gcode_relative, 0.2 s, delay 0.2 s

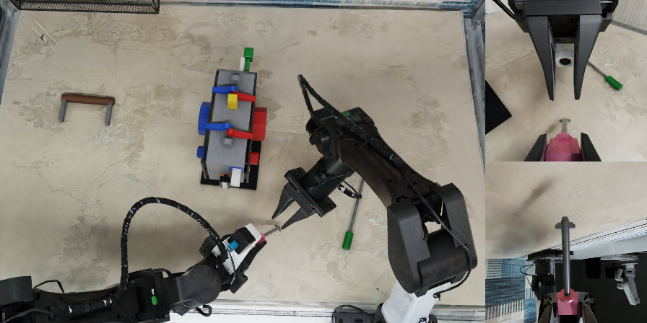R 202 -91 111, -54 57 -62, -75 -66 5, 24. L 157 -37 120, 60 -71 -38, -75 -66 3, 24. Camera 33 -11 1002, 30 0 -95, 3 -100 1

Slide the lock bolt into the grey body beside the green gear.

T1 G91 G1 X5.4 Y-3.6 Z7.5 A0.3 B-3.3 C0.9 S25.2
T2 G91 G1 X-16.9 Y-12.2 Z13.1 A0.1 B2.6 C0.0 S0.0
